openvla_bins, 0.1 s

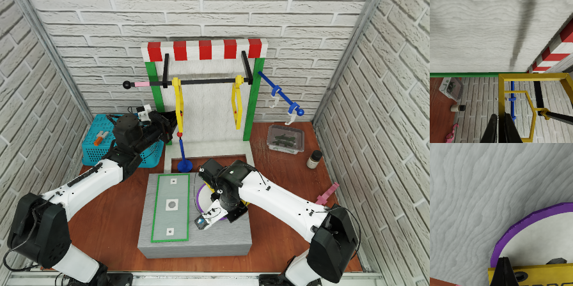R 38 227 773, -4 59 81, -59 -67 46, 0. L -122 -94 785, 66 -59 47, 0 -62 -78, 7. Camera 903, 1 -62 -78

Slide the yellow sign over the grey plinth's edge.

128 128 128 128 128 128 0 128 128 128 128 128 128 0
